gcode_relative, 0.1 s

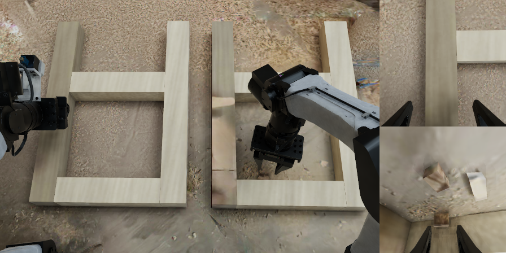R 215 -149 37, -37 9 -92, -27 -96 1, 35. L 335 337 92, 49 0 -87, -2 -100 -1, 78. Camera -1 -1 859, 36 3 -93, 0 -100 -3

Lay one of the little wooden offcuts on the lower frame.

T1 G91 G1 X0.0 Y0.0 Z0.0 A0.1 B0.0 C-0.2 S36.0
T2 G91 G1 X0.0 Y0.0 Z0.0 A0.0 B0.0 C0.0 S78.3
